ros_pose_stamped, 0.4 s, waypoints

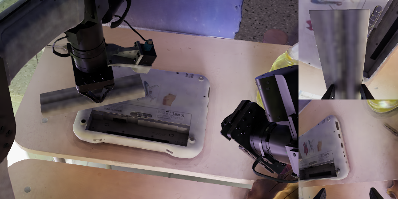R 266 -82 122, 53 34 -78, -23 -83 -51, 60. L 328 192 98, 3 1 -100, -92 -40 -3, 36. Camera -116 -1 706, 58 12 -80, 19 -98 -1
right_pose: {position: {x: 0.2656, y: -0.0818, z: 0.1222}, orientation: {x: -0.926, y: 0.181, z: -0.239, w: 0.230}}
right_gripper: {position: 0.0602}
left_pose: {position: {x: 0.3282, y: 0.1923, z: 0.0982}, orientation: {x: -0.837, y: 0.547, z: -0.010, w: 0.011}}
left_gripper: {position: 0.0364}

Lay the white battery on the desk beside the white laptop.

right_pose: {position: {x: 0.2655, y: -0.0819, z: 0.1221}, orientation: {x: -0.926, y: 0.181, z: -0.239, w: 0.230}}
right_gripper: {position: 0.0598}
left_pose: {position: {x: 0.3506, y: 0.2643, z: 0.0930}, orientation: {x: -0.946, y: 0.324, z: 0.000, w: 0.029}}
left_gripper: {position: 0.0203}
